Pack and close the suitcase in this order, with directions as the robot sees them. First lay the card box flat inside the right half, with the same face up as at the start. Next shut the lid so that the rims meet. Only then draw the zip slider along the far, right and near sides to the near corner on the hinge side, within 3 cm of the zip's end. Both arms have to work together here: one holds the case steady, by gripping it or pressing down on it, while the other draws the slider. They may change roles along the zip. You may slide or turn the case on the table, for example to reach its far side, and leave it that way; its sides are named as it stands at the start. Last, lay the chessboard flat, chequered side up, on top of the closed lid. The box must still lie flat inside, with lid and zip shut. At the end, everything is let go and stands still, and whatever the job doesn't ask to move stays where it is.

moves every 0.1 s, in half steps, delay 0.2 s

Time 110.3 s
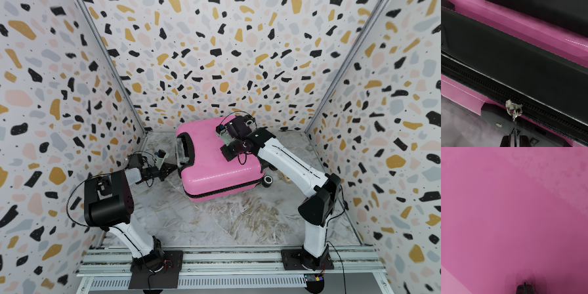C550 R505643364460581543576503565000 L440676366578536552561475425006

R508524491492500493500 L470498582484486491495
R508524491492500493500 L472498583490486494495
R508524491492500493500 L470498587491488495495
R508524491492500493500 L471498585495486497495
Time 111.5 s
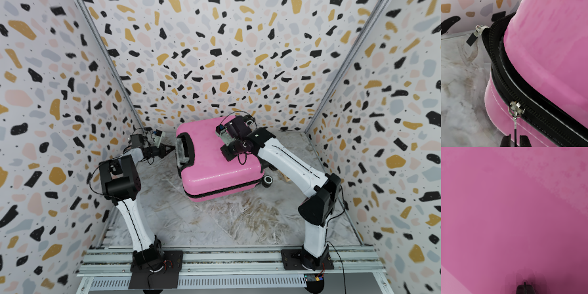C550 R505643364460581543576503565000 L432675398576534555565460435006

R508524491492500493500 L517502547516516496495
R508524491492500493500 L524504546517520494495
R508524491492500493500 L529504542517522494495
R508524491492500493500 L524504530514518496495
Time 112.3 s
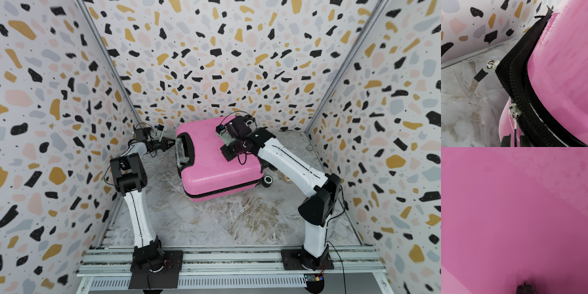C550 R505643364460581543576503565000 L433675409585523548553461424006

R508524491492500493500 L530506515510514499495
R508524491492500493500 L529508514510514499495
R508524491492500493500 L524508510509510501495
R508524491492500493500 L520508505509508501495
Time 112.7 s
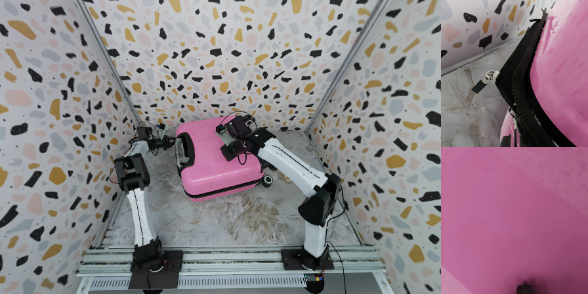C550 R505643364460581543576503565000 L435675412587520544548462421006

R508524491492500493500 L512510503506506501495
R508524491492500493500 L506510501506504501495
R508524491492500493500 L508510502506504501495
R508524491492500493500 L508510502506504501495
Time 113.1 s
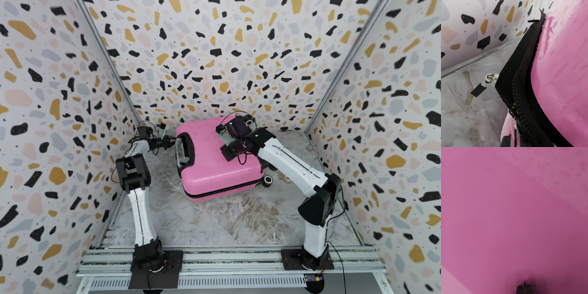C550 R505643364460581543576503565000 L436675412588520543547462420006

R508524491492500493500 L511510502506504501495
R508524491492500493500 L511510502506504501495
R508524491492500493500 L511510502506504501495
R508524491492500493500 L511510502506504501495
R508524491492500493500 L508510502506504501495
R508524491492500493500 L506510501506504501495
R508524491492500493500 L506508501504504500495
R508524491492500493500 L506508501
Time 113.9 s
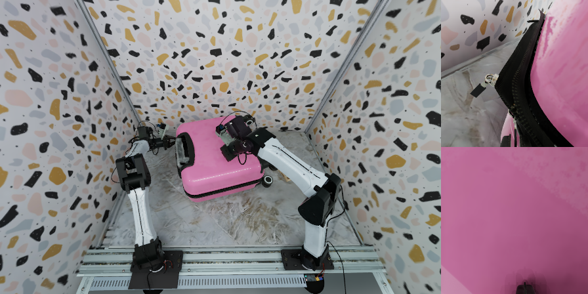C550 R505643364460581543576503565000 L436675412588519543547463420006

R508524491492500493500 L506508501
R508524491492500493500 L507508500
R508524491492500493500 L507508500
R508524491492500493500 L505506499
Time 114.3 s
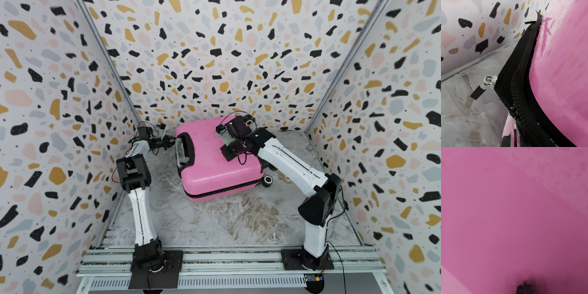C550 R505643364460581543576503565000 L436675413589517542545465418006

R508524491492500493500 L505506499
R508524491492500493500 L505506499
R508524491492500493500 L505506499
R508524491492500493500 L505506499
R508524491492500493500 L505506499
R508524491492500493500 L505506499
R508524491492500493500 L505506499
R508524491492500493500 L505506499
R508524491492500493500 L503504499
R508524491492500493500 L501500498498500499495
R508524491492500493500 L501500498498500499519
R508524491492500493500 L501500498498500499519
R508524491492500493500 L501498498497500498515
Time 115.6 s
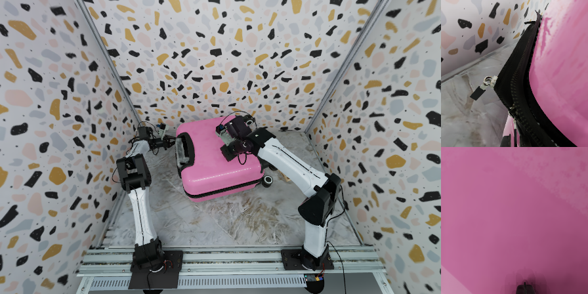C550 R505643364460581543576503565000 L436675413589518542545466418007

R508524491492500493500 L497474494500502493500
R508524491492500493500 L495454493501502491500
R508524491492500493500 L495446493503502490500
R508506491497500498500 L480444486503500488500
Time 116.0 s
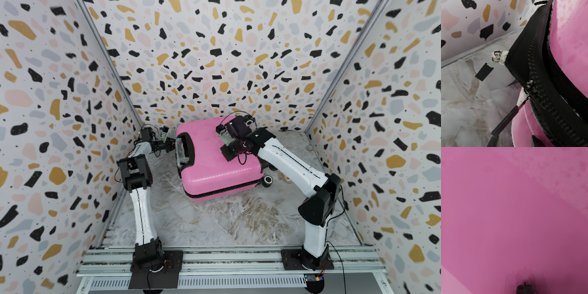C550 R505643364460581543576503565000 L437682413588523543548467419023

R508488491501500503500 L466440478501498487500
R513468494505500507500 L452430472505496487500
R518448497509502512500 L442420468509494489500
R545446510506508510500 L438406459515492497500
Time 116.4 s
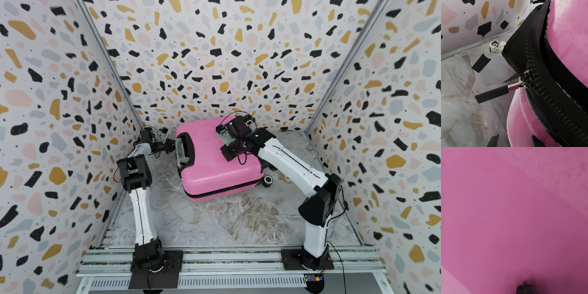C550 R505643363460581543576503565000 L436683411588521542547462420023

R567442525506512510500 L440394451521492503500
R573444533507514508500 L453396454524494507500
R577442538507518508500 L462394450525492512500
R576440537508518507500 L465400445521490515500
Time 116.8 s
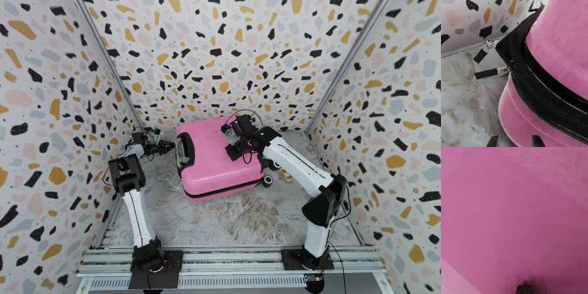C550 R512643364462583541578505562000 L429677404587519546549461422023

R580438537508518507500 L465404438519488518500
R585440540509520505500 L457402443520484525500
R581442543510520506500 L455406442516482528500
R577442547513520505500 L456414440512480528500
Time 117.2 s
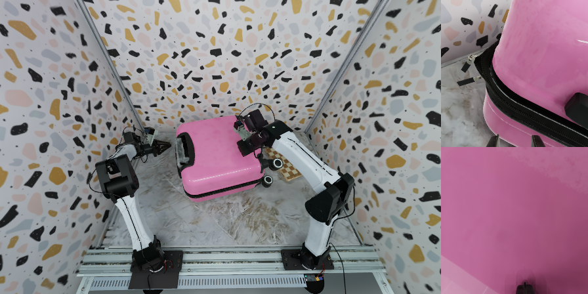C550 R526643368468587539585507553000 L426666395584520549554468422023

R572450551512522503500 L456420440510478527500
R572458556513522501500 L457424438508476526500
R569468556513522498500 L456426440508476526500
R567486555510522492500 L458430445509478524505
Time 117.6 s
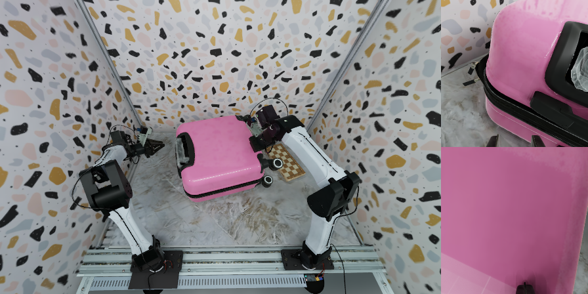C550 R540643372476590536591508542000 L422654385578527557563478425023

R561496559510520487500 L459436451508478521505
R554500559511516485500 L464444454508480518500
R550504557514512485500 L469454461507482516500
R550504557516510484500 L473458468506486513500
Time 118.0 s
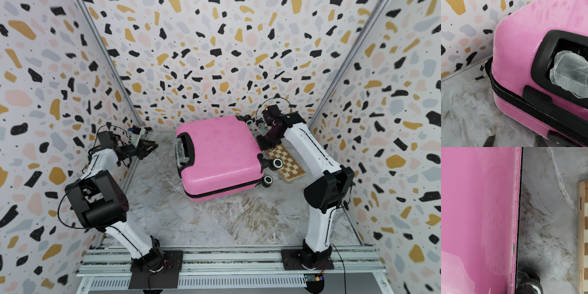C550 R552650376488595530595502531000 L418645377569532565571487431027

R547508558516506481500 L475462471507488511500
R543518553514502480500 L477470480507490508500
R542528550510498478500 L481476484506492506500
R543528549510496478500 L484478491506494506500
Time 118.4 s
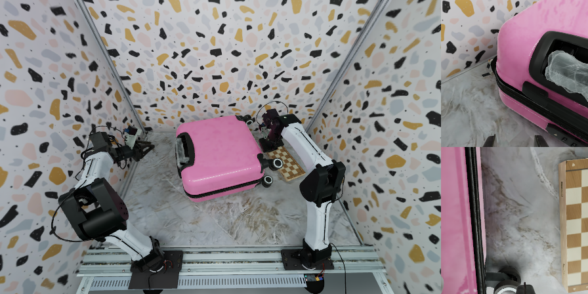C550 R560660378501598522596493526000 L416641372565534568575491434027

R545532542508494479500 L485478494506494506500
R547534539508492479500 L485478494506494506500
R543532537507492481500 L485478494506494506500
R529510542514492487500 L487478495506494506500
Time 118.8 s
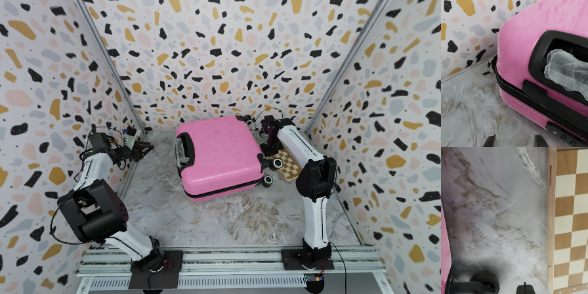C550 R568671379513598513595484528000 L416641372564535569575492434027

R519502546518492489500 L490484497504496505500
R513498545520494493500 L495494501
R513500545520494493500 L496500502
R513500545521494496500 L498502503
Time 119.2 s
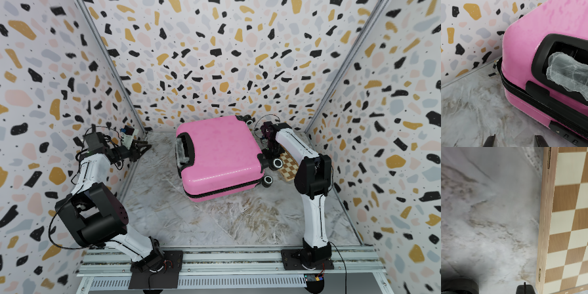C550 R573679377521598505592478533000 L415638371561534571577495436027

R509494547521496496500
R504488549523496500500
R499486553525496501500
R498486552526496503500
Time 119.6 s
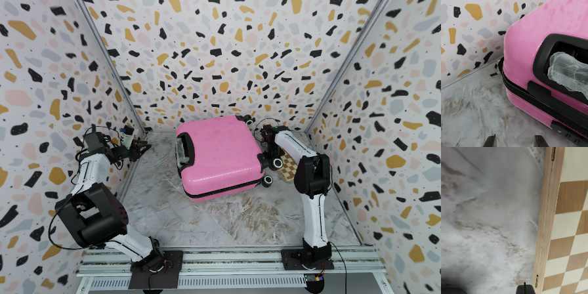C550 R576684376525597502591476535000 L414638371561535571577496436027

R498488552526498503500
R499490550526498503500
R496486551526498503500
R496480551526498503500
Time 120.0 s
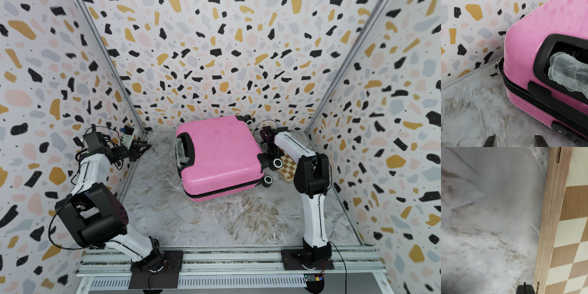C550 R576687376526597502590475536000 L414638371561535571577496436027

R495472553526498503500
R496472551526498503500
R496470551526498503500
R496470551526498503500
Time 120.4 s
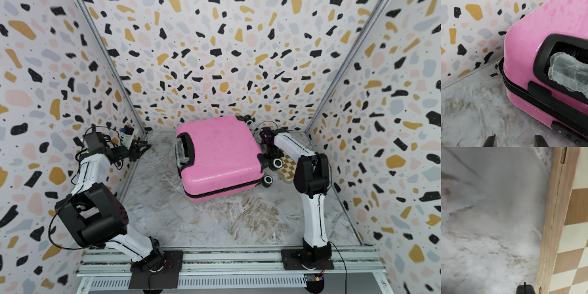C550 R576688376526597502590475535000 L414638371561535571577496436027

R494470545524498502500
R494472538521498503500
R494472531517500503500
R495474520514500504500
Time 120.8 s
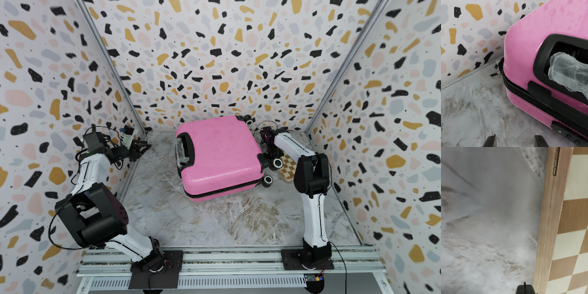C550 R576688379526596506590474535000 L414638371561535571577496436027

R497476512511500502500
R498482503
R499492497
R501500494
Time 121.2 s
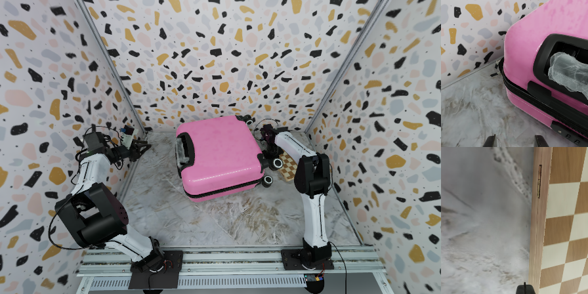C550 R576685383524596513590473534000 L414638371561535571577496436027

R500506493
R500506493
R500506493
R500504496
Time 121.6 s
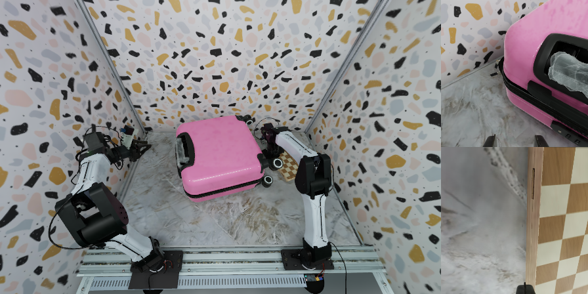C550 R576684383524596514590472533000 L414638371561535571577496436027

R499502497
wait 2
R499518497
R501534498
R499548502497502501500
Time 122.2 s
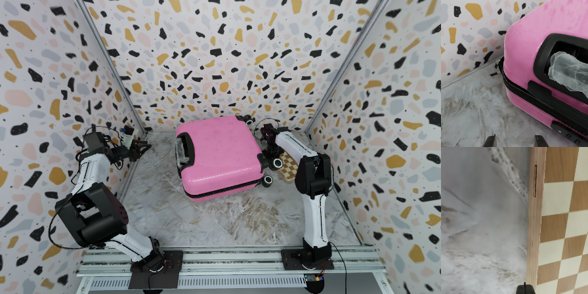C550 R576685382525596513590472533000 L414638371561535571577496436027

R498552508
R497552512
R499562509
R510556511
